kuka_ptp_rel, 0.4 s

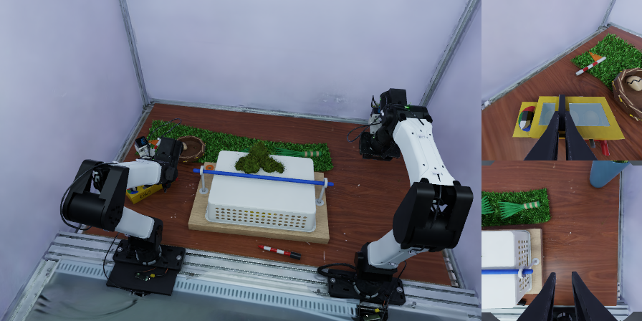R joints 2 74 76 -66 0 2, 292 -294 225, 43 0 -90, 0 -100 0, 26. L joints -7 64 22 -11 -42 -40, 258 387 86, 54 61 -58, 75 -66 0, 10. Camera -440 -13 882, 70 9 -71, 15 -99 1

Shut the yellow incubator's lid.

L: PTP_REL {A1 -4.89, A2 3.05, A3 -6.66, A4 14.06, A5 -7.85, A6 1.12}
L: GRIP(6.6)
